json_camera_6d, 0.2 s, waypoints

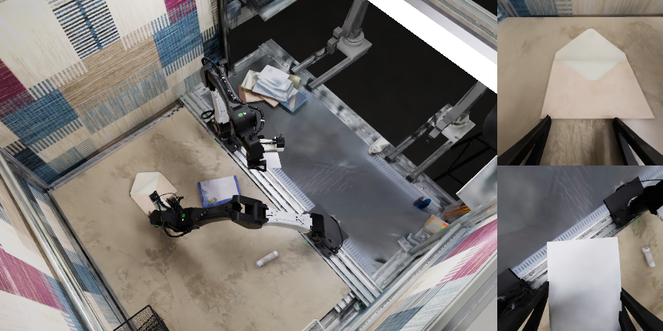R 55 -20 1457, 40 52 75, 3 82 -58, 85. L -369 174 1566, -56 -27 78, 74 -60 31, 85. Camera 1491, 0 -45 -89
{"right": {"position": [0.055, -0.020, 1.457], "rotation": [0.915, -0.256, -0.311, 0.032, 0.815, -0.578], "gripper": 0.085}, "left": {"position": [-0.369, 0.174, 1.566], "rotation": [-0.385, -0.751, -0.537, 0.736, -0.601, 0.312], "gripper": 0.085}}

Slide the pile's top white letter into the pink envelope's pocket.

{"right": {"position": [-0.018, 0.032, 1.443], "rotation": [0.879, 0.079, -0.470, -0.370, 0.734, -0.569], "gripper": 0.072}, "left": {"position": [-0.368, 0.178, 1.570], "rotation": [-0.397, -0.749, -0.531, 0.730, -0.608, 0.313], "gripper": 0.085}}
